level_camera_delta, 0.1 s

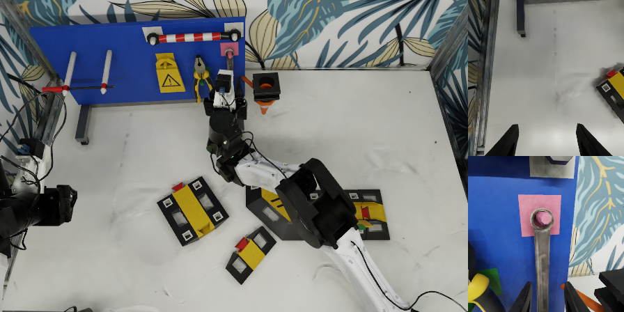R -24 700 591, 15 -9 99, 99 -1 -15, 32. L -358 643 264, 1 82 57, 100 0 -1, 58. Camera 861, -2 88 48, 100 2 0

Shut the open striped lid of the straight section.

R499498486502501502499 L500500500500500500501
